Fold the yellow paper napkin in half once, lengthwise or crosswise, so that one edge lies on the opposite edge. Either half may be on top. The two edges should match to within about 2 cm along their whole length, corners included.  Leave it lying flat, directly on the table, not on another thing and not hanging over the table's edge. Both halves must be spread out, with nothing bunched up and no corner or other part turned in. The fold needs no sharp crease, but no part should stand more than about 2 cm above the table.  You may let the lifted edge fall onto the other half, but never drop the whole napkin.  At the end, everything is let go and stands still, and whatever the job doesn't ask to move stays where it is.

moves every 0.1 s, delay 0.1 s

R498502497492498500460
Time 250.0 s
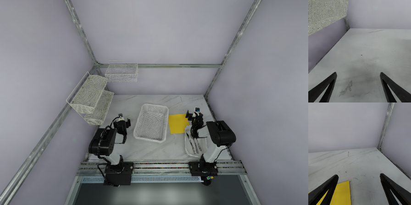C549 R594696396519517597598497482094 L427708380470540586595511529094

R495505495483497501460
R494503493478495501460
R493500494476495502478
R493507493472495502488
R494516489468495502500
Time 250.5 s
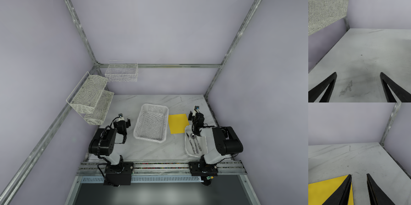C549 R592696395514535593599494487035 L427708380470540586595511529094

R494519486467495502500
R494516483467495502500
R494513482468495502500
R494510481469495502500
R494511481469495502500
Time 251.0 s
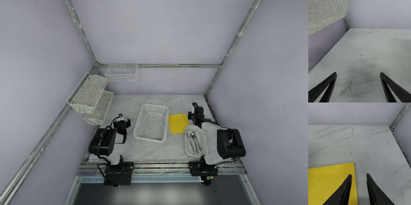C549 R589699393507566575600493496034 L427708380470540586595511529094

R494515479467495502500
R497517480474496501500
R497515479475496501500
R497512479476496501500
R497506486479497501500
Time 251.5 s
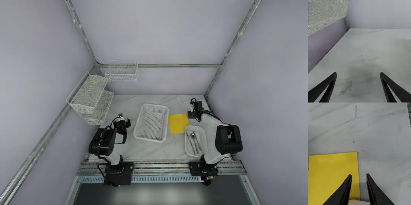C549 R587702389502585552600495504034 L427708380470540586595511529094

R497505486478496501500
R497507483476496501500
R497507483478496501500
R498506483483498501500
R500503483488499501500
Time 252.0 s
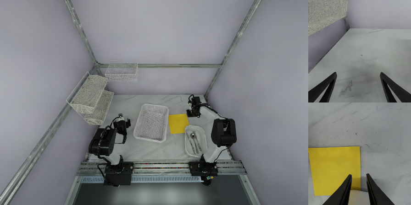C549 R585704389500594534600497509034 L427708380470540586595511529094

R500501487493499501500
R500499492495500501500
R501499495496500501500
R501499495497500500500
R501498496
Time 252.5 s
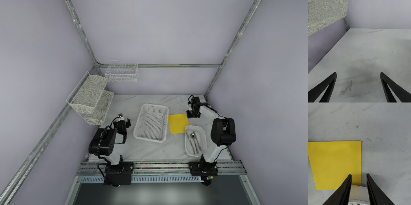C549 R585705386499596527600498510034 L427708380470540586595511529094

R501498497
R501498497
R501498497
R501498497
R501498497
R501498497
R501499498
R501501498
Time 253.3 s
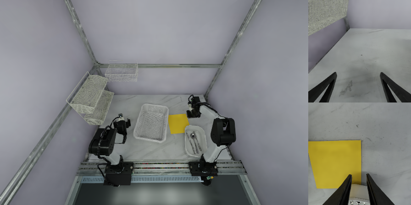C549 R585704385499596526600498510034 L427708380470540586595511529094

hold
hold
hold
R501515503
R502529507
R502541510
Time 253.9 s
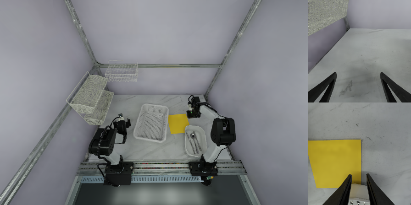C549 R585706385499597525600498510034 L427708380470540586595511529094

R501549507
R500550503
R500535503
R500526504503499501500
R499521505504500501500
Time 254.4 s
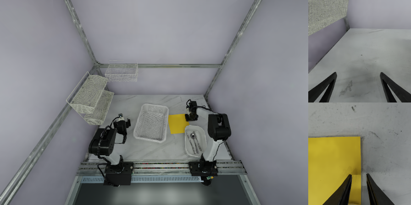C549 R586722386499597522600498510034 L427708380470540586595511529094

R499520502
R499521499
R500520497500500500467
R500520495499500500467
R502520492497500499486
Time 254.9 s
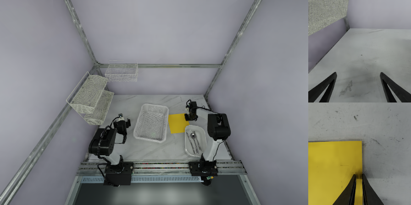C549 R585723390497596528599500510012 L427708380470540586595511529094

R501520490496500499493
R501520490496500499493
R501520490496500499493
R499513503496500499493
R497505516496500499493
R496498528496500499493
R496497521497500499493
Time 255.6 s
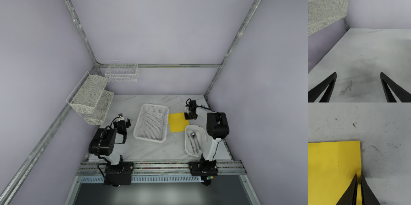C549 R585723394498596528599499510009 L427708380470540586595511529094

R506494518497500499493
R516491518497500499493
R520492521
R531497511497500499493
R537503498496500500493
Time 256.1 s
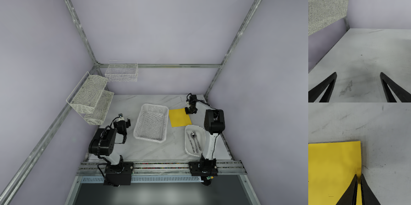C549 R588719405498596528600499510009 L427708380470540586595511529094

R530506492496499500493
R532505496497498501493
R532503500498497501493
R526502502499497501493
R531501502
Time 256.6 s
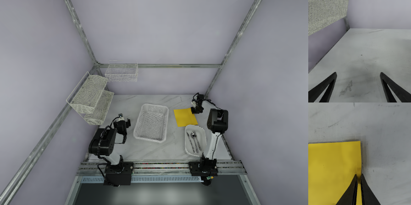C549 R605719406500597526600498508009 L427708380470540586595511529094

R532501502499497501493
R526501502499497501493
R530502501499498501493
R532502500498497501493
R526502502498497502493
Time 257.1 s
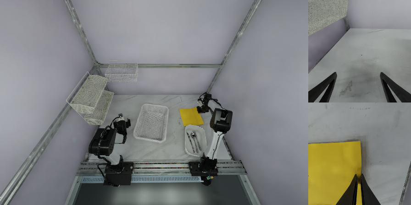C549 R619718407500597526600498508009 L427708380470540586595511529094

R511491499499498499493
R494481495499498496493
R478468495499497492493
R471454496501498488493
R468442497503499486493
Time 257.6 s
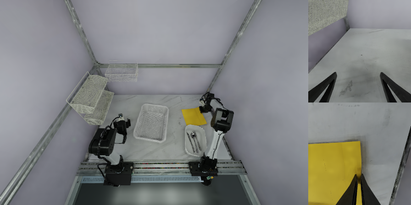C549 R622717407502597523599495510009 L427708380470540586595511529094

R470437497505501485493
R473442495505503484493
R475451493504504484493
R482464492503505487493
R489473493503505489493
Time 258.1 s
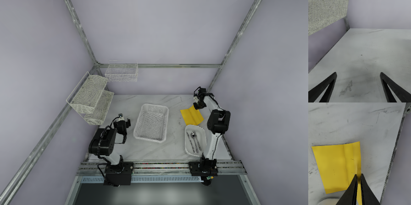C549 R609702407515596526597481514009 L427708380470540586595511529094

R496478495504505491493
R499478496504505492493
R497478496505504493493
R495478496505503493493
R493478497505502494493
